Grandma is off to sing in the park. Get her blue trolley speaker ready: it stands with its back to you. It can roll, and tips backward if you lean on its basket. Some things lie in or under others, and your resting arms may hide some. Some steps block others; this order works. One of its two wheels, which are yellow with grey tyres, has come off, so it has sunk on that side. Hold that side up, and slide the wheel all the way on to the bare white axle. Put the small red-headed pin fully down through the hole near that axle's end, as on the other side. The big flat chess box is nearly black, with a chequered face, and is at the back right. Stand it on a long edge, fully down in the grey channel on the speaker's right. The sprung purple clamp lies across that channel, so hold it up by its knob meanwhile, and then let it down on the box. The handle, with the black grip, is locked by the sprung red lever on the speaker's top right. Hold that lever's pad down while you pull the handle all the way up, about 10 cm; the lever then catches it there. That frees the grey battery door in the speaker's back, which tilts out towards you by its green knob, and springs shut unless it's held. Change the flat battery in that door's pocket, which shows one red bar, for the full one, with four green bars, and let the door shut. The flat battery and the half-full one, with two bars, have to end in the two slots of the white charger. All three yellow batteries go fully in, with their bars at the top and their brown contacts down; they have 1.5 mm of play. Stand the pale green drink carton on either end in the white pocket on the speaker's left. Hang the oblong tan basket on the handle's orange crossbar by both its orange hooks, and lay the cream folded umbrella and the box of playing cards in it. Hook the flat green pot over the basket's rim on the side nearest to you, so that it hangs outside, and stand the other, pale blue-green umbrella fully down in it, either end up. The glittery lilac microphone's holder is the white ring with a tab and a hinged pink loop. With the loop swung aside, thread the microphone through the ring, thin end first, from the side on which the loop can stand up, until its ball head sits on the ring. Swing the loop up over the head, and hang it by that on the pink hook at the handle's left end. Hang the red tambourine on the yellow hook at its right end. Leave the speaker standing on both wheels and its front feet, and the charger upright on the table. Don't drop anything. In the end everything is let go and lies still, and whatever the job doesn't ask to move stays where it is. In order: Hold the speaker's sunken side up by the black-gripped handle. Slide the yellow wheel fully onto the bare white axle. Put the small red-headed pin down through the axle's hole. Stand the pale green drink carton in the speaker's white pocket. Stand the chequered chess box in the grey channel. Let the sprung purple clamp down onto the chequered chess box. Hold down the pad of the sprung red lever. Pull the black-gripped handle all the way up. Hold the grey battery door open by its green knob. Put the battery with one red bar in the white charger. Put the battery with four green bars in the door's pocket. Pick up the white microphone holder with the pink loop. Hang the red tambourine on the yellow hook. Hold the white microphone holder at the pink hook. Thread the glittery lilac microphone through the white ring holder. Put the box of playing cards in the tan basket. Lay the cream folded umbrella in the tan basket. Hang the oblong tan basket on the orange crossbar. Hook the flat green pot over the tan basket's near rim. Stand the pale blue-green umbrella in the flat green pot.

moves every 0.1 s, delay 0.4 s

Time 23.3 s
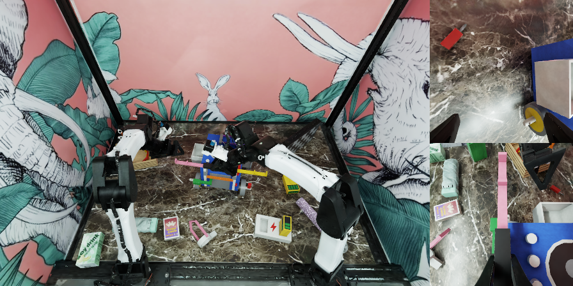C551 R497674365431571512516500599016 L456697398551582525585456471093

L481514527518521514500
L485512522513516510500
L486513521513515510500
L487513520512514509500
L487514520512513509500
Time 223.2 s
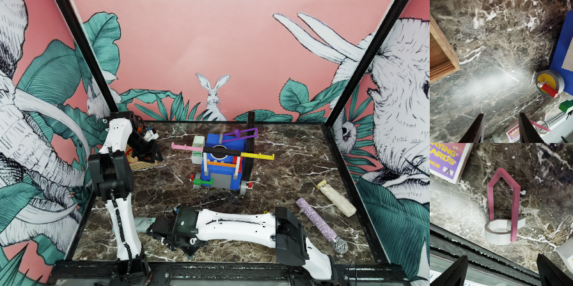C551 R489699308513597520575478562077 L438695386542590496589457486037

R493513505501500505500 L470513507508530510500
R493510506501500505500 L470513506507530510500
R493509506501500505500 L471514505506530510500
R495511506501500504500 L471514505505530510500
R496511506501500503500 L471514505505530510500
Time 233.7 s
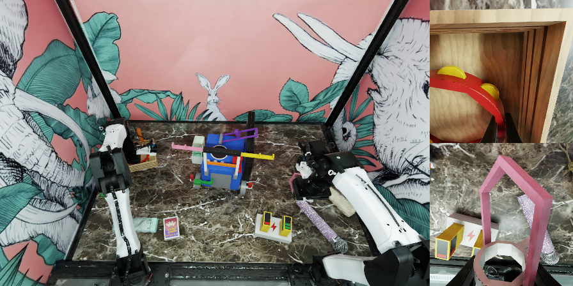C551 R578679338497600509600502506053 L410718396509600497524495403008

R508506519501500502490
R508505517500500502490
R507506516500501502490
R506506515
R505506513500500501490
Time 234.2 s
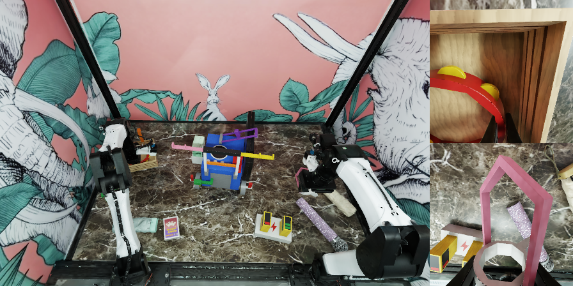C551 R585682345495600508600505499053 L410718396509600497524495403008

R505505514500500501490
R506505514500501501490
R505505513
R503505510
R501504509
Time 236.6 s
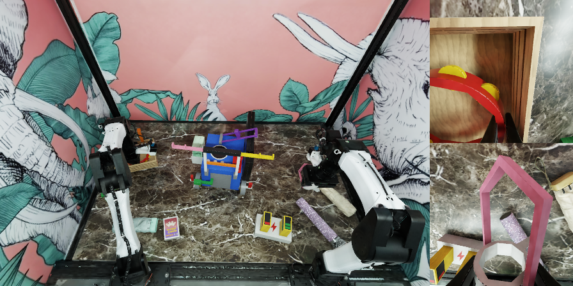C551 R590684351492599508600508496053 L410714393509599494524492403008

L522472502515503499493
L526479500513503497493
L527481498513502496493
L530481492513502495493
L521480500513501496493
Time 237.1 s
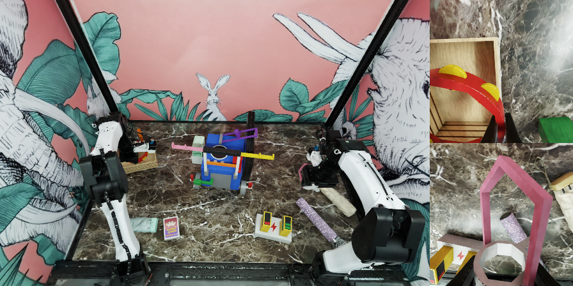C551 R590684351492599508600508496053 L416700387508600505521503402008

L522479502513501495493
L524483499512500494493
L530486489511500493493
L525485495510500494493
L525483498511500493493
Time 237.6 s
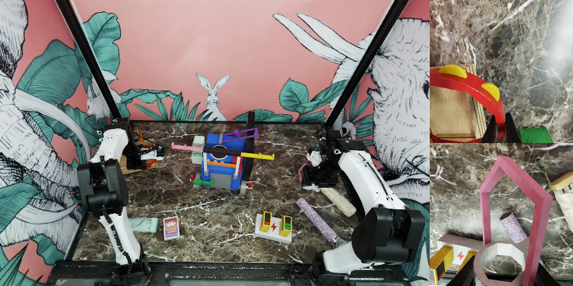C551 R590684351492599508600508496053 L426698379514599509517507402008

L526484497511500492493
L532487488509500490493
L526486494509500491493
L526484496509499490493
L528485495509498489493
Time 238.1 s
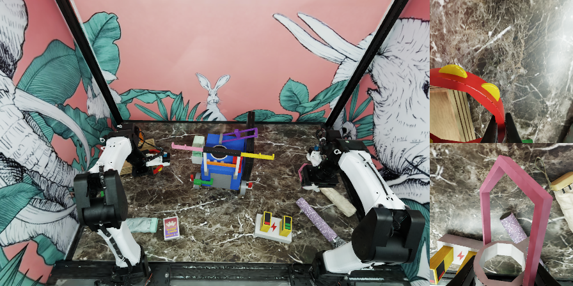C551 R590684351492599508600508496053 L438697367523597510515507401008

L535486488507499488493
L528485495507499490493
L528482496507498489493
L530482494507497488493
L536482487505497487493
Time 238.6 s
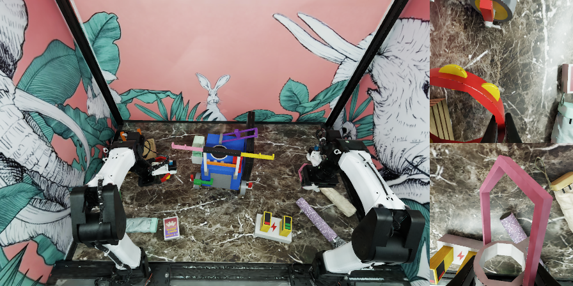C551 R590684351492599508600508496053 L447696358533594510514505401008

L530482494506497489493
L529481496506496489493
L531482493505496489493
L537481487505496488493
L529481494505496489493
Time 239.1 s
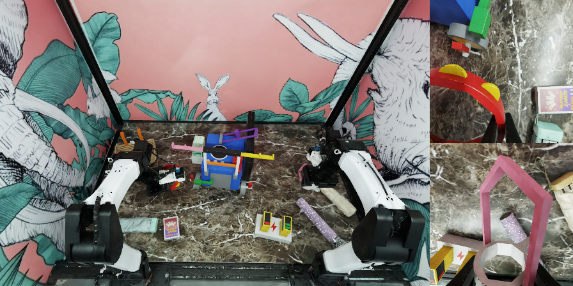C551 R590684351492599508600508496053 L459693348543590509515503401008

L529481495505495489493
L531481494505495489493
L537481488506495488493
L530481494506496489493
L531481498507494488493
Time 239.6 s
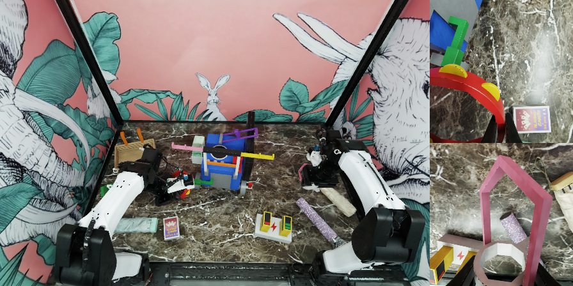C551 R590684351492599508600508496053 L470690339551586509517500401008

L535482498507493487493
L542482493508494486493
L533480500508494488493
L534478508509492487493
L539479511509491485493
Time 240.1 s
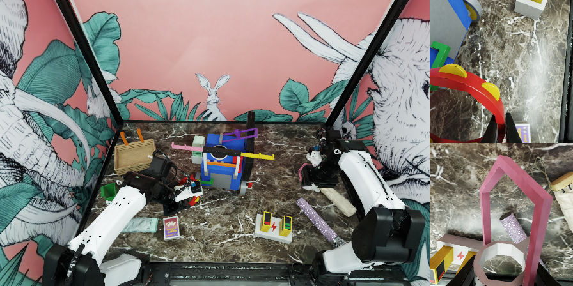C551 R590684351492599508600508496053 L479689330557582509518498402008

L546479507510492484493
L538477511510492485493
L541472518510491483493
L545469521510492482493
L553469518509493480493
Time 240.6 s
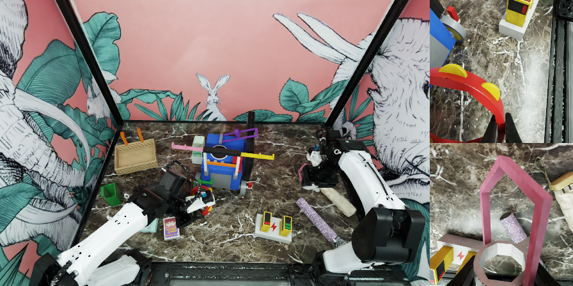C551 R590684351492599508600508496053 L492688321564576508518496402008

L544472518508494483493
L545472521508494483493
L548470523508495482493
L557469521508496481493
L547467521508496482493
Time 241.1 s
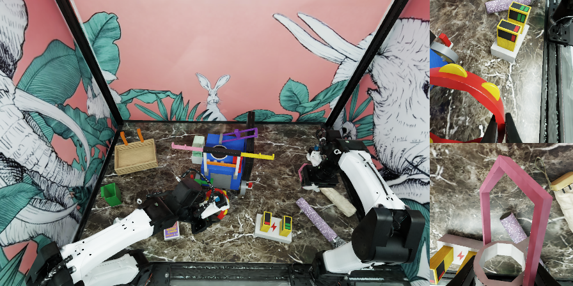C551 R590684351492599508600508496053 L506686319572568511519495402008

L550460525509496480493
L555455529510496478493
L563455529511498477493
L552457525511498480493
L551455527511498479493
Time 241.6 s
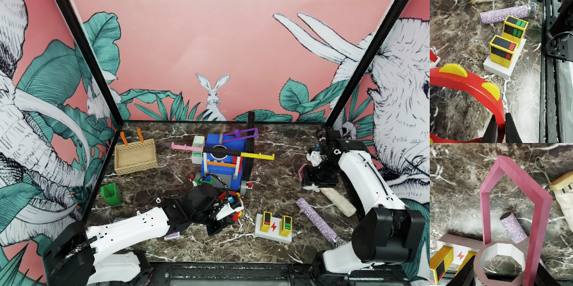C551 R590684351492599507600508496053 L517689319576564510520491402008

L553453529512497477493
L560454531512498475493
L549457526511498478493
L547450528512497476493
L548442531513497473493
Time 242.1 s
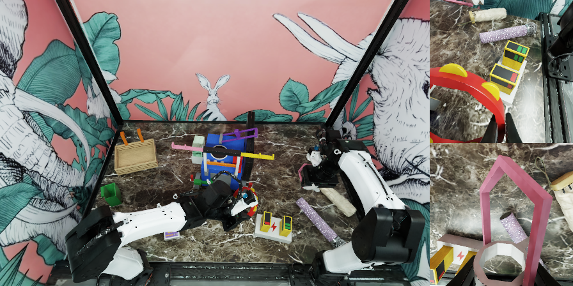C551 R590684351492599507600508496053 L533687324582556510518491402008

L542445528513497475493
L542446527513498475493
L539439527514497472493
L543429532516497468493
L533434525514497471493
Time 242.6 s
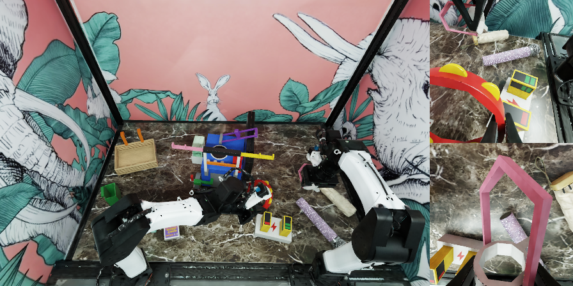C551 R590684351492599507600508496053 L546684330589545512517493402008

L526429524514497471493
L521425523515497470493
L519421524516496468493
L516420523516496468493
L511432517513497473493
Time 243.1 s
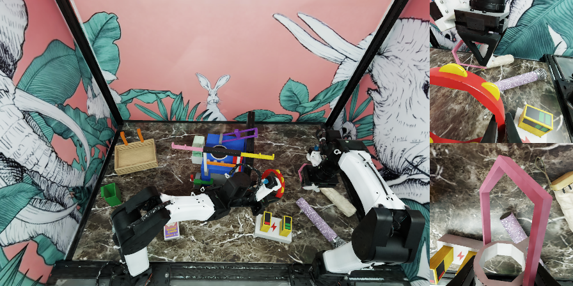C551 R590684351492599507600508496053 L556677336595528516518498402008

L507443514511497478493
L503453512509497483493
L502460511508497485493
L502463511507497487493
L502463511507497487493
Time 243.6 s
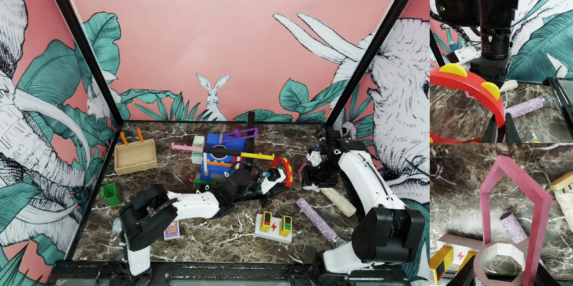C551 R590684351492599507600508496053 L562665339598508519518503402008

L501466510506498488493
L500473507505498490493
L499482504504499493493
L500489501503499495493
L500494500502500497493
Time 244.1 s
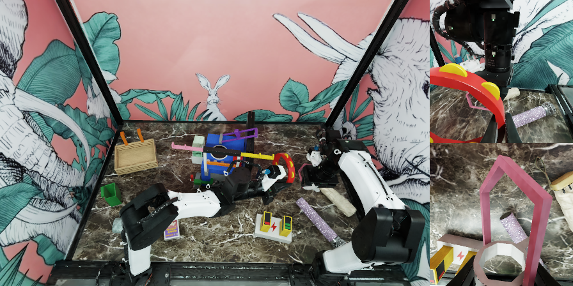C551 R590684351492599507600508496053 L562659341598501520520505402008

L500497500
hold
hold
hold
hold
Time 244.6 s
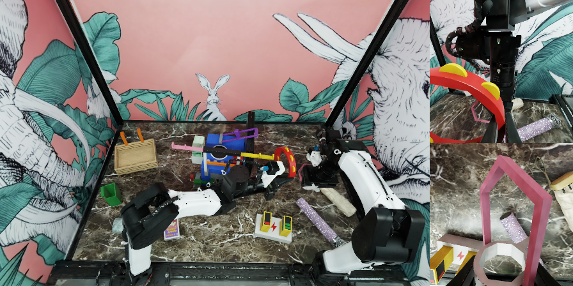C551 R590684351492599507600508496053 L562654342598493520521507402008

L490501503499499500493
L480501506499498499493
L470501507
L463500503
L464492497
L468487493502502496493
L475488493503502496493
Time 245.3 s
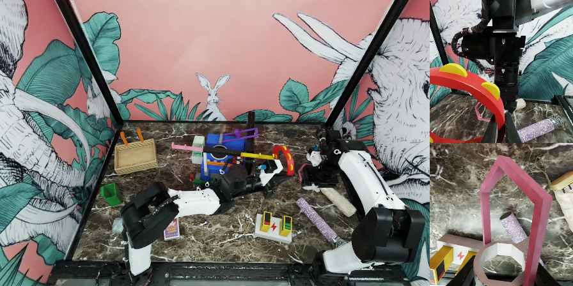C551 R590684351492599507600508496053 L558658346597495524524505403008

L481493497503501497493
L486498499502499497493
L488500500502499497493
L489503500501498498493
L490506501
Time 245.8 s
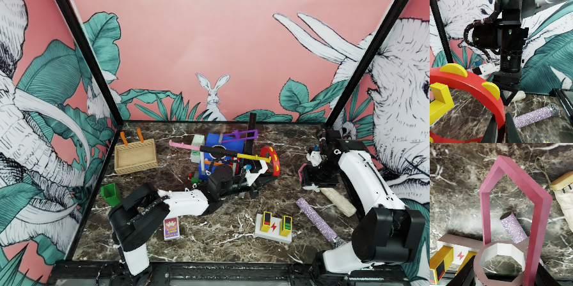C551 R590684351492599507600508496053 L550658345598495520521505402008

L491509502
L492512502
L492513502
L492512503
L493512503
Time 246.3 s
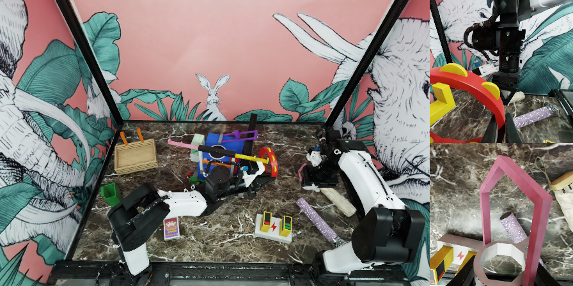C551 R590684351492599507600508496053 L549658344598492520521506402008

L493512503498498502493
L493512503498498502493
L493512503498498502493
L494511503498498502493
L496508503
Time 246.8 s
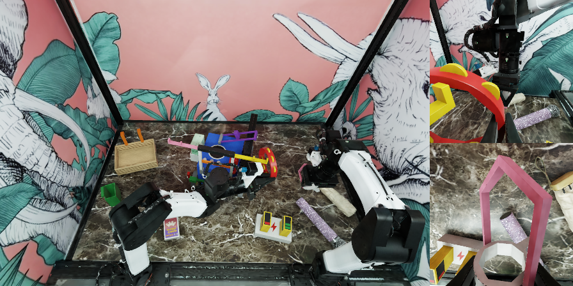C551 R590684351492599507600508496053 L549659344597490520521507402008

L498504502
L499501502
hold
hold
hold
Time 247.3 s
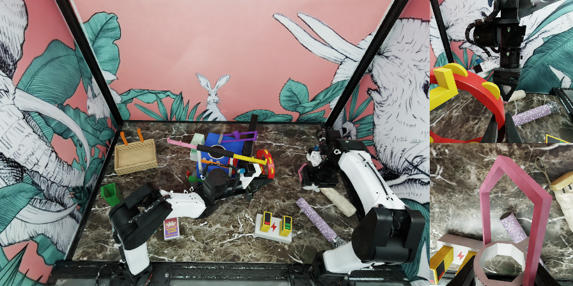C551 R590684351492599507600508496053 L547661345597492521521506403008

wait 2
L504493499
L509485496
L509473490
L510459481
L501448475502509498493
L494444470503515497493
L485457475502515498493
L481468480502514498493
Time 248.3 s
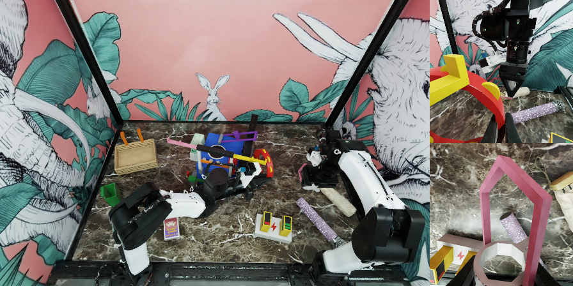C551 R590684351492599507600508496053 L547662347596497527527503404008

L486479482502512499493
L491493481501512500493
L495501479501511500493
L496501481501510500493
L498496481503509498493
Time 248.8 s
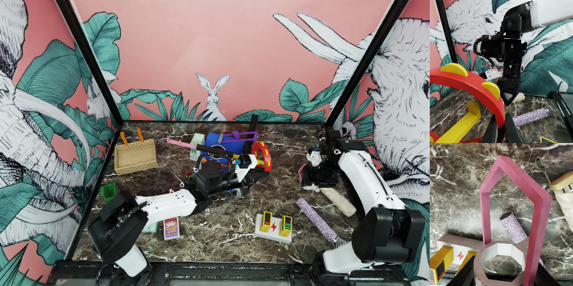C551 R590684351492599507600508496053 L540650345597494522522503403008

L501491482504509497493
L503491482505509496493
L504493483505508497493
L504496484504508497493
L505497485504508498493
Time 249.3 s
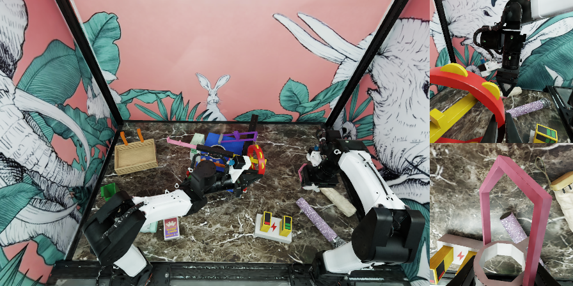C551 R590684351492599507600508496053 L538655344598497520520501402008

L505496485503507498493
L505495485503507499493
L505493485503507498493
L506493486503507499493
L506493486503507499493
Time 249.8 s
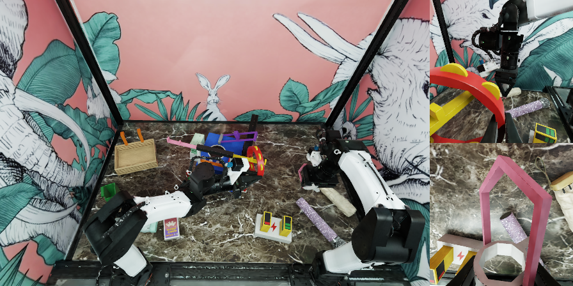C551 R590684351492599507600508496053 L538655344598495519519502402008

L505494488503506499493
L504494491502505499493
L503494493502503499493
L503495496502502499493
L502494498
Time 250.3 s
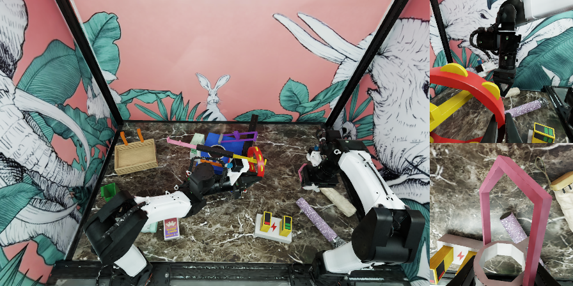C551 R590684351492599507600508496053 L538655343599495516516502401008

L501495500
L501495501
L500496501
L500497501
hold
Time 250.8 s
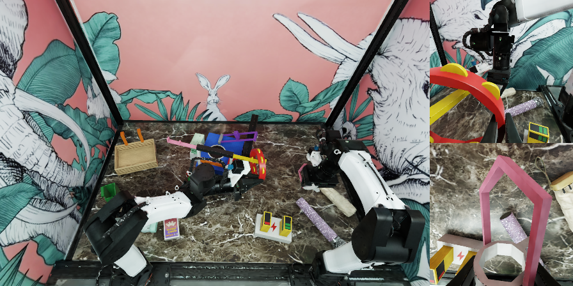C551 R590684351492599507600508496053 L538655341599495513513503401008

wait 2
L500503500
L500508500
L500508500
L500513500
L500519500
L500522499497500502493
